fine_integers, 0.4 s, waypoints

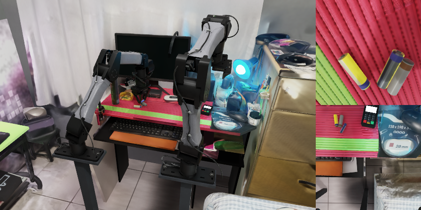R 275 -271 316, 46 1 -89, 1 -100 -1, 92. L 451 96 56, 1 0 -100, 92 -38 1, 41. Camera -626 -267 669, 84 21 -50, 24 -97 0
27548,-27149,31625,-30427,-84,-7348,9200,45075,9618,5565,26047,17438,104,4120

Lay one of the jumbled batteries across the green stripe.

27544,-27145,31628,-30425,-83,-7348,9200,43758,8088,7692,30441,6836,711,3058
